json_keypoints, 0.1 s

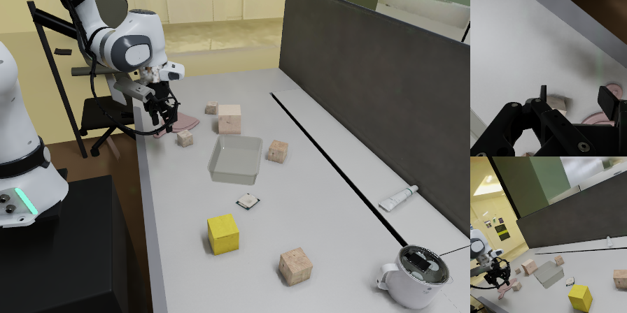R 326 232 92, 0 1 -100, -52 85 1, 64. Camera 283 -641 607, 25 76 -60, 95 -31 1
{"arm": {"points": [326.2, 231.5, 212.3, 347.6, 196.4, 92.0, 303.9, 267.9, 92.5]}}

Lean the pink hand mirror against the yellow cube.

{"arm": {"points": [320.3, 271.9, 197.3, 343.5, 236.3, 77.4, 297.3, 306.5, 77.1]}}
